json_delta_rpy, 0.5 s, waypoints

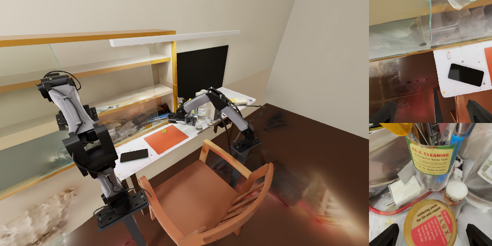R 402 -198 30, 53 -64 -55, -77 -64 0, 88. L 273 444 307, 48 0 -88, 0 -100 0, 90. Camera -402 326 689, 70 -42 -58, -51 -86 0

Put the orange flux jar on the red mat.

{"right": {"position": {"x": 5.0, "y": -2.4, "z": -11.2}, "rotation": {"roll": -0.5, "pitch": 0.3, "yaw": -0.5}, "grip": 0.96}, "left": {"position": {"x": 0.2, "y": 0.0, "z": 0.0}, "grip": 0.98}}
